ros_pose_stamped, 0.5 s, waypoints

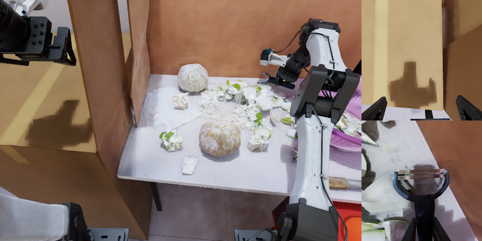R 564 -373 43, 31 11 -95, 82 -53 21, 24. L 279 272 323, 48 0 -88, 0 -100 -1, 95. Camera -83 -1 568, 64 1 -76, 1 -100 0
right_pose: {position: {x: 0.5638, y: -0.3725, z: 0.0434}, orientation: {x: 0.860, y: 0.484, z: 0.162, w: 0.029}}
right_gripper: {position: 0.0236}
left_pose: {position: {x: 0.2793, y: 0.2717, z: 0.3232}, orientation: {x: -0.969, y: 0.003, z: -0.248, w: 0.003}}
left_gripper: {position: 0.0946}

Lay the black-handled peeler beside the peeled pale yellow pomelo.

right_pose: {position: {x: 0.4776, y: -0.3456, z: 0.1976}, orientation: {x: 0.857, y: 0.485, z: 0.170, w: 0.030}}
right_gripper: {position: 0.0125}
left_pose: {position: {x: 0.2792, y: 0.2718, z: 0.3232}, orientation: {x: -0.969, y: 0.003, z: -0.248, w: 0.003}}
